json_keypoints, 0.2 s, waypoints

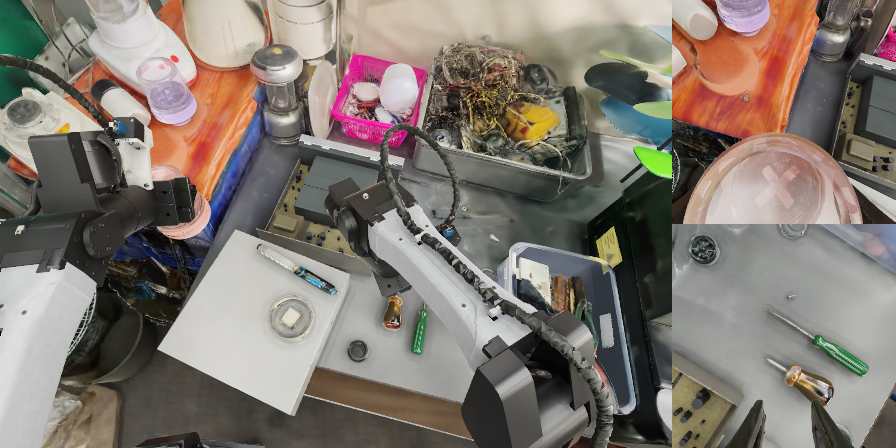R 326 -95 116, 10 -41 -91, -93 -36 6, 35. L 381 306 249, 73 10 -68, 14 -99 1, 80. Camera 84 9 699, 50 4 -86, 9 -100 1
{"right": {"points": [313.1, -46.8, 225.4, 351.1, -85.5, 114.9, 300.1, -105.4, 117.9]}, "left": {"points": [293.9, 294.2, 330.8, 388.1, 256.3, 249.8, 374.4, 355.1, 249.0]}}

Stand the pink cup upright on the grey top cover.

{"right": {"points": [328.9, -86.7, 214.3, 369.1, -130.7, 106.5, 316.6, -148.3, 108.3]}, "left": {"points": [249.8, 268.0, 331.5, 344.1, 249.2, 253.8, 336.9, 308.0, 253.4]}}
